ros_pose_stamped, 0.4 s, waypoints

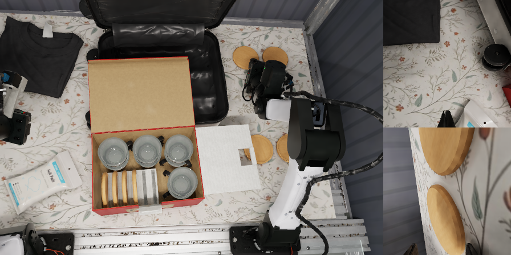R 547 -328 30, 87 0 -49, -49 1 -87, 45. L 292 306 182, 54 -15 -83, -26 -97 1, 0. Camera 1 7 886, 35 -13 -93, -4 -99 12
right_pose: {position: {x: 0.5473, y: -0.3279, z: 0.0295}, orientation: {x: -0.606, y: 0.613, z: -0.357, w: 0.359}}
right_gripper: {position: 0.0446}
left_pose: {position: {x: 0.2917, y: 0.3057, z: 0.1821}, orientation: {x: 0.948, y: -0.125, z: 0.290, w: 0.041}}
left_gripper: {position: 0.0000}

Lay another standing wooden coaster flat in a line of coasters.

right_pose: {position: {x: 0.5156, y: -0.3158, z: 0.1020}, orientation: {x: -0.620, y: 0.590, z: -0.368, w: 0.364}}
right_gripper: {position: 0.0453}
left_pose: {position: {x: 0.2917, y: 0.3056, z: 0.1821}, orientation: {x: 0.948, y: -0.125, z: 0.291, w: 0.041}}
